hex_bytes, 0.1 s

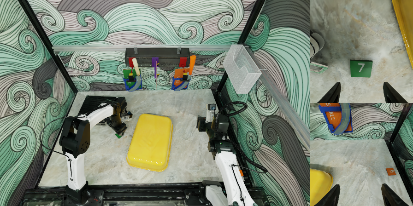R 266 675 467, -1 42 91, 100 -1 1, 62. L -233 858 484, -5 100 -2, 73 2 -68, 63. Camera 908, 0 77 64, 100 0 0

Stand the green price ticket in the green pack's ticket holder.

8008008008008008004E98008008007FC8098024D4
